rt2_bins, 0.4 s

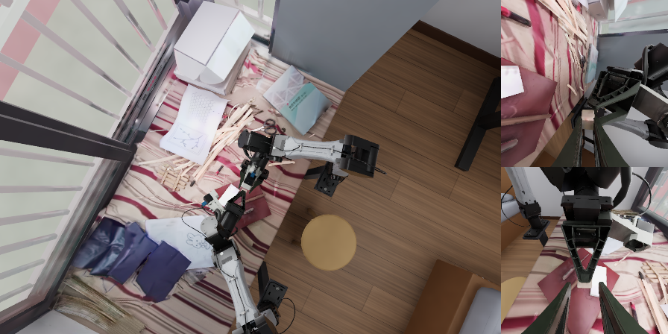R 294 -82 149, 2 93 -37, 100 -1 3, 39. L 294 -56 148, -1 -93 -38, 0 -38 93, 15. Camera 284 -99 1127, 3 -6 -100, -89 -45 0

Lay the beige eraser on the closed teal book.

0 128 128 128 128 129 129 148 128 128 128 128 128 128 255
